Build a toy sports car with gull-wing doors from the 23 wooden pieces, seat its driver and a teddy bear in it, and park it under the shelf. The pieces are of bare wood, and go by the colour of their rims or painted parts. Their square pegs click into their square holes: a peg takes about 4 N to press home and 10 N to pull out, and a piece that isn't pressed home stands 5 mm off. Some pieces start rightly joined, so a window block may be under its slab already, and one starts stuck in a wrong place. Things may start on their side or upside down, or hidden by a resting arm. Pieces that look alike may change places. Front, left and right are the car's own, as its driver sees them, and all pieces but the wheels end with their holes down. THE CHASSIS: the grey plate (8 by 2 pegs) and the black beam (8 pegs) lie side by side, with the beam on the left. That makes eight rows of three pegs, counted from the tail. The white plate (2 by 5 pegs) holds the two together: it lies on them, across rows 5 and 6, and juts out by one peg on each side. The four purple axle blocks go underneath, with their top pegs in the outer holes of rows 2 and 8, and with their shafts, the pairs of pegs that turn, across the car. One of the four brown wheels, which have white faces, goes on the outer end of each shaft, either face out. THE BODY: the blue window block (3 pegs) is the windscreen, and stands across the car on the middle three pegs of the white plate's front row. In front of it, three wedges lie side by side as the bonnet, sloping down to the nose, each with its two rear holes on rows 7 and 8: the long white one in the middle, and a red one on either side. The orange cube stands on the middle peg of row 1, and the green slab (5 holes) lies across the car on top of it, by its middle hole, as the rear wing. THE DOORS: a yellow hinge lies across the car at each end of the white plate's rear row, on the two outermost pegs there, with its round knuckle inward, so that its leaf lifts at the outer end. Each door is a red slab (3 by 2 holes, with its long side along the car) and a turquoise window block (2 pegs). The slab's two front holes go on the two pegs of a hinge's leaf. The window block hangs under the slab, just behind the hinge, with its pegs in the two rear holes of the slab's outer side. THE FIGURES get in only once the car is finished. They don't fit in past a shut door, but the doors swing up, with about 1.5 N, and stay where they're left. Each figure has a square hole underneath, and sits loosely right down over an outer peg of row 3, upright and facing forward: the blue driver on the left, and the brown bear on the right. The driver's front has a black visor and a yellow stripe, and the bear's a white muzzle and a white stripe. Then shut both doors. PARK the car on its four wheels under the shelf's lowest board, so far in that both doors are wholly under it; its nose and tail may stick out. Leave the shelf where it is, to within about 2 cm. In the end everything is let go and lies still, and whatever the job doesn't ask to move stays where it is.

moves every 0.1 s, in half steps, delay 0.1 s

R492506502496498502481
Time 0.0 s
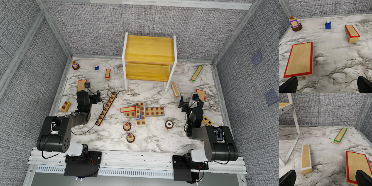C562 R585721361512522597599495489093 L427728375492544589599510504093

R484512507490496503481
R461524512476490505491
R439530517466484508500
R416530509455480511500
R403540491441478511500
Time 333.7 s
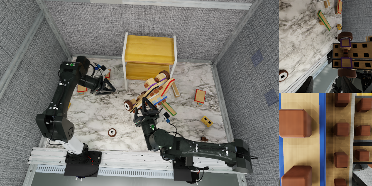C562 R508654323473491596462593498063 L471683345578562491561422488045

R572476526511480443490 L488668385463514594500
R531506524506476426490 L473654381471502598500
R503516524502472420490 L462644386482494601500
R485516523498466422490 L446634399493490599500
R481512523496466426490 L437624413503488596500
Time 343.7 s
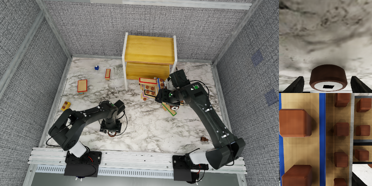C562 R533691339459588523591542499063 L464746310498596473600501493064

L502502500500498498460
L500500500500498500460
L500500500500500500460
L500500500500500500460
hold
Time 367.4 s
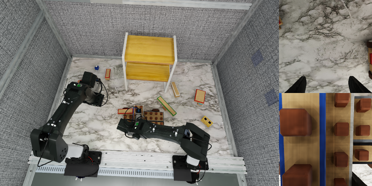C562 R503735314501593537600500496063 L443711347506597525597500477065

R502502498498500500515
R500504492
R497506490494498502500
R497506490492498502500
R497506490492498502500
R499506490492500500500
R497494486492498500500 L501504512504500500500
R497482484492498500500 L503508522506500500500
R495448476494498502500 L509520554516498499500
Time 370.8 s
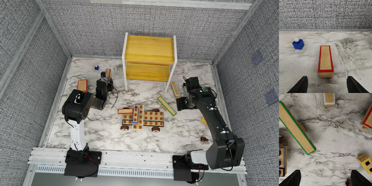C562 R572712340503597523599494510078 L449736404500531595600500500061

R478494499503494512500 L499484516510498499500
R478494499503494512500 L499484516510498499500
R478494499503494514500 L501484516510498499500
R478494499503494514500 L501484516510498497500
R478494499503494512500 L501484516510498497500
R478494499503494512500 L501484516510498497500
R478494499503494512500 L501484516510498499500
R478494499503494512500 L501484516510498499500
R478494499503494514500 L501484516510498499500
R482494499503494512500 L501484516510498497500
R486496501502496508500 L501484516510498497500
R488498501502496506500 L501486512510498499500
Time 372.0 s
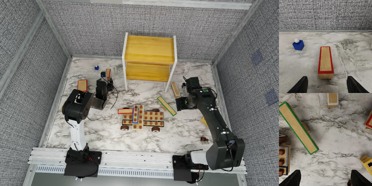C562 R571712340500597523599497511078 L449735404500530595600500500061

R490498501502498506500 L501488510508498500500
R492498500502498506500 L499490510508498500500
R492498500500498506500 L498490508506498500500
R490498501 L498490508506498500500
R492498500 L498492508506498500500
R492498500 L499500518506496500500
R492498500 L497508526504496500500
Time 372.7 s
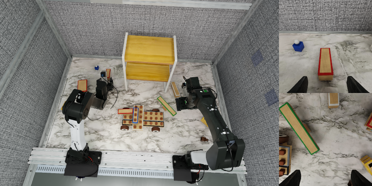C562 R570712340499597524599498512078 L449735405500529596600500500061

R492498500 L496520536
R492498500 L492526542
R494498500 L490530543
R496498500 L492526540
L496516532506498498500
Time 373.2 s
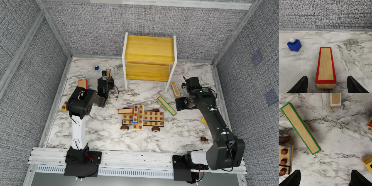C562 R569712340498597523599499512078 L448741411498530595600500502061

L500506528508500498500
L499496520508500498500
L497494514508500498500
L497492510506500500500
L499492510506500500500
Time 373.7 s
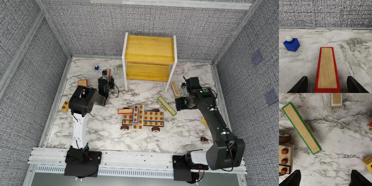C562 R569712340497597523599500513078 L448744414498530595600500503061

L499494510
L499494510506500498500
L498494508
L498494508
L498494508
L498494508
L498494508
L498494508
L498494508
L500496506
L500496504
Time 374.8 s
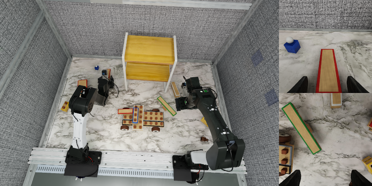C562 R569712340497597524599500513078 L448743415498528596600499503061

L502498502
hold
L500500502500500500460
L500500502500500500460
L502500502500500500460
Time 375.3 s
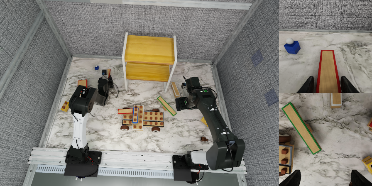C562 R569712340497597524599500513078 L448743415498528596600499503037

L500502500500500500470
L500500500500500500470
L500500500500500500470
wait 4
R494490504500502500483 L500488500
R490478509500506502483 L500474500
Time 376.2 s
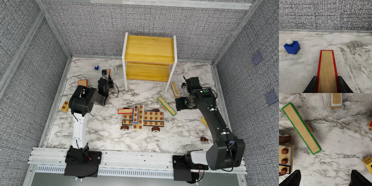C562 R569712340497597524599500513074 L448743415498528596600499503031

R473450520500516508491 L500436500
R459432526501526512500 L500398498
R418430539497544526500 L508362460502504502490
R386440544494560536500 L516342423506508504490
R360458542489574549500 L519368375502512508490
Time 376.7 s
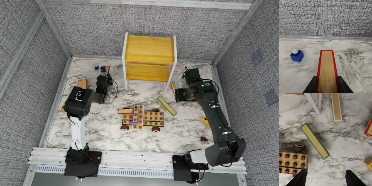C562 R561696348492594532600508501062 L447730413498527596600499502031

R348470538485584553500 L526402352501516512490
R353482528479584553500 L531436338499520516490
R359488524477580551500 L533452334499522518490
R397516518480564539500 L547454337503530524490
R429540518481548527500 L561450342510538528490
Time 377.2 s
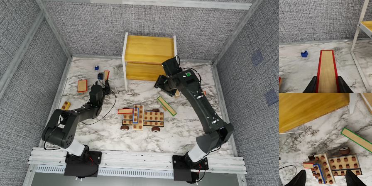C562 R531687355475590535585537462062 L452710383508524597599504491031

R461548516487532515500 L582446357514546531490
R475550519490520507500 L595446369514550537490
R483546513492510500500 L616454391516550539490
R486536509494506498500 L631468409516550541490
R488534507494502498500 L647494444512538537490
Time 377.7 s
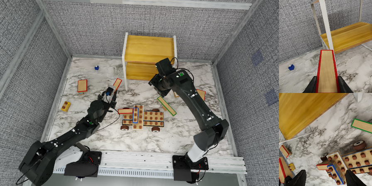C562 R525689357472589535573543448062 L473695357537514592589522460031

R490534505494502496500 L655496473514526529490
R492534502494500496500 L648500492515514519490
R492534502494500496500 L632498497517508509490
R492534502494500496500 L598488497518502499490
R492532502494500496500 L578478496518500495490
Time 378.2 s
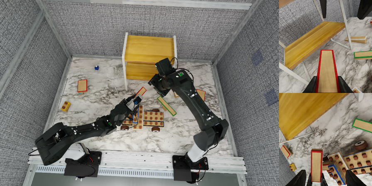C562 R525690358472589535573544447062 L505702350554521582572539443031

R492532502494502496500 L546472495516498493490
R494532502494502494500 L530468496512496491490
R494532502494500494500 L512468499510496493490
R494532502494500494500 L506472500508496494490
R494532502494500494500 L502476500506496496490
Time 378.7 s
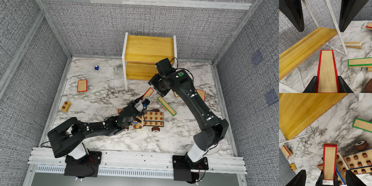C562 R525690358471589535572544447062 L514702350555517582572541444031

R494532502494500494500 L502480498506498496490
R494532502494500494500 L504482498506498496490
R494532502494500494500 L504482498506498498490
R494528502494500496500 L504484496
R496520502 L504482496
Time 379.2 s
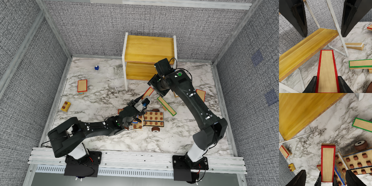C562 R524692358472590533573542447062 L514702350554516583572541445031

R500508502 L504482496
L502482496
L502482496
L502482496
L502482496
L502482496
L502482498
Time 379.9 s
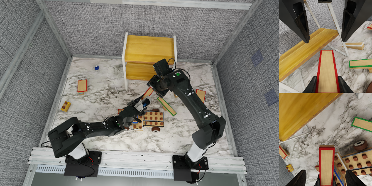C562 R524694358473591532573541446062 L514702350554516583572542445031

L502484500
L500484500
L500488500
L500490500
L500490498
L500490498
L500490498
L500490500
L500490500
L500490500
L500490500
L500490500
L500490500
L500492498
L500492498
L500494498
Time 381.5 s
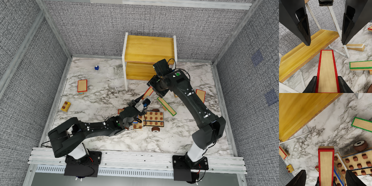C562 R524694358473591532573541446062 L514701350554514583573542446031

L500494498
R498504502 L500494498
R498510504 L500494498
R498510504 L500494500
R496512506 L500494500
R494510508502500502500 L498494498
R495514510 L498496498
R495514510 L498496498
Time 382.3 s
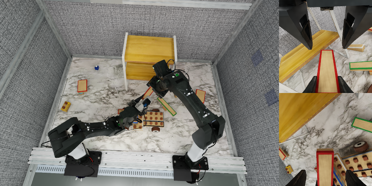C562 R524696358473591532573541446062 L514700350554514583573542446031

R495514510502502504500
R495514512
R495516510
R493512512
R493512512
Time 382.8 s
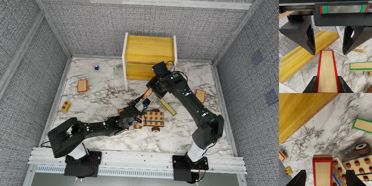C562 R523699360473591533573542445062 L514700350554514583573542446031

R493516512
R493520512
R493520510
R491522511
R491524511
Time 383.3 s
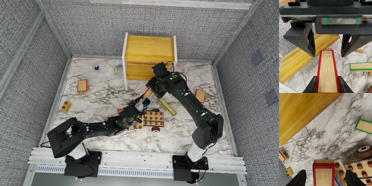C562 R523701361472590534572543446062 L514699350554513583573542446031

R493524510
R492522508
R492518506
R492516506
R494514504
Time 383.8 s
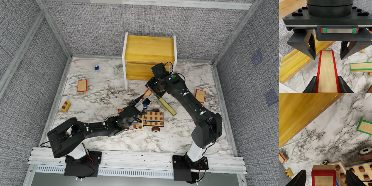C562 R522703362472590534572543446062 L514699350554513583573542446031

R494514502
R494512502
R494512502
R496512502
R494512502
R494512502
R494512502
R494512502
R494512502
R496510502
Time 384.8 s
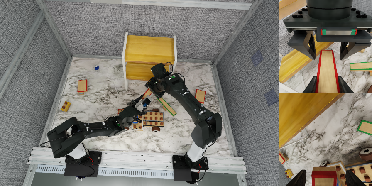C562 R522704362472590534572543446062 L514700350554514583573542446031

R498504500
hold
hold
hold
R498498500500498502460
R498498500500498502460
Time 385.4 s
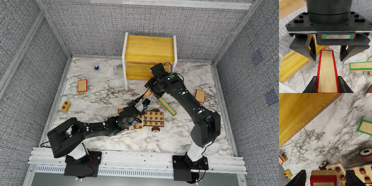C562 R522705362472590533572542445052 L514700350554514583573542446031

R498498500500498502460
R500498498500500500470
R500498498500500500470
R500498498500500500470
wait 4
L500500502500500498515
L500500502500500498515
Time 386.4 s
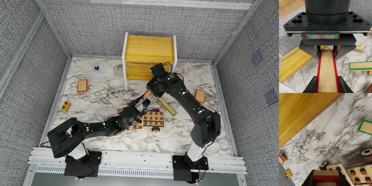C562 R521705363472590534572543446031 L514700349554514583573542446031

L500500502500500500514
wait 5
L497498488
L493492476
L475476449
L462464426
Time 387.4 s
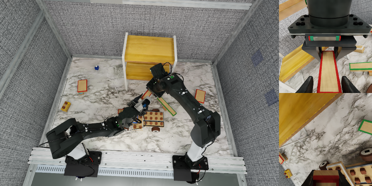C562 R521705362472590533572543446031 L513698348554513583573542446045

R496498494500492498490 L415454455492492506500
R489498489502484496490 L376454497487484513500
R474494469503460488490 L344480543473474520500
R457490454507440484490 L337514559461472524500
R444482431509414477490 L347544559447472525500
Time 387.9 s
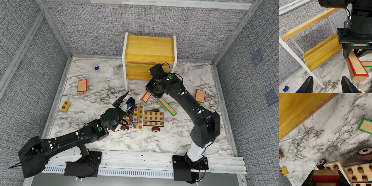C562 R520706360472591531578540452031 L491682345545512588579540454045

R435474419513396475490 L355554554437470520500
R431470414513384475490 L354556538430466510500
R429474408511378477490 L349556524426462502500
R409486411503376482490 L344556501423458490500
R387502412495376484490 L343556483419454482500
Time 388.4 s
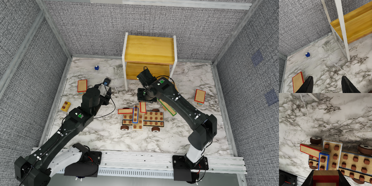C562 R506701344470594519595528513031 L457684358516542589590532469045

R364532423482392493490 L357556458420452474500
R358554428472410498490 L375550441424452468500
R366578431466428498490 L410544429436460467500
R376592431466438498490 L434536430446466467500
R410602433485426489490 L469530442461478474500
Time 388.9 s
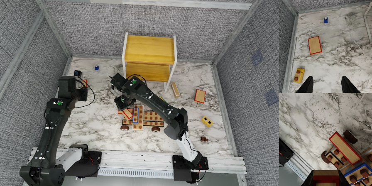C562 R477708333470595493573528563031 L426688353495572569599511496045

R440604437503412484490 L486522457471486480500
R486580461525402477490 L500516472479494485500
R517556489542398472490 L503510484485498489500
R548526501540408468490 L504506492490498493500
R558506505536420468490 L504504496494498494500
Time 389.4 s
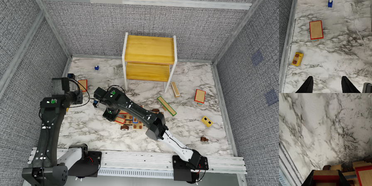C562 R466726325486598490532514593031 L422690347496581559600502503045

R548492501523446479490 L504502498494498494500
R534488496513466489490 L504500500496500494500
R510486499508482500490 L504500500496500494500
R500492500506490504490 L504500500496500496500
R496492500504492504490 L502500500496500496500
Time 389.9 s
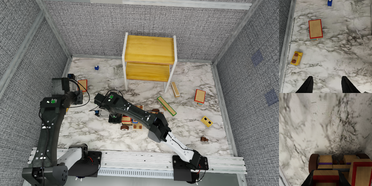C562 R474729325501600498507502600031 L423691347497581559600501503045

R498488496502494504490 L502500500496500496500
R496480496502494504490 L502500500496500496500
R498480496500496504490 L502500500496500496500
R500480494 L502500500496500496500
R500480494
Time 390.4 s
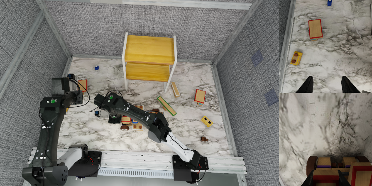C562 R473730325501600499506501600031 L423690347497581558600501503045

R500480494
R500480494
R500480494
R500480496
R500482496
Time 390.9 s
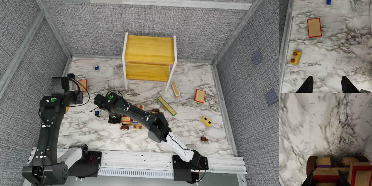C562 R473730325501600499506501600031 L423691347498582557600500503045

R500482496
R500482496
R500482496
R500482496
R500482496
R500482496
R500482496
R500482496
R500482496
R500482496
R500482498
R502482498
R500484498
R502488498
R502492498
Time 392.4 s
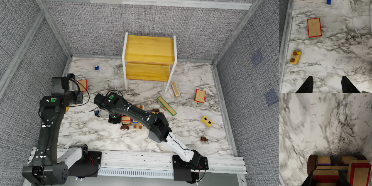C562 R473729325500600499505501600031 L423691347498582557600500503045

R502494498
R502494498
R504500496
R510512493500498502490
R516528491
R514530493
R498520502502498508490
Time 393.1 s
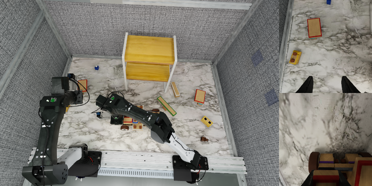C562 R476731323502600499505501600031 L423691347498582557600500503045

R492512504502498508490
R490506507502500506490
R494502504
R498502502
hold
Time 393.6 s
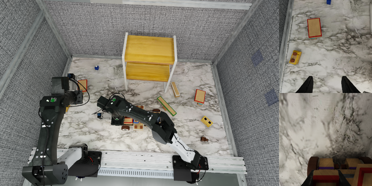C562 R476732323500600500504500600031 L423691347498582557600500503045

hold
R502502500
R506502500
R510502499
R508502502
R504502502
R502504504
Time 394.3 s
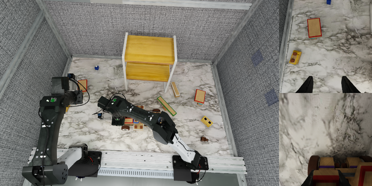C562 R477732323499600500504500600031 L423691347498582557600500503045

R504504504
R504504502
R504504502
R504504502
R504504502
R504504502
R506504502
R504504502
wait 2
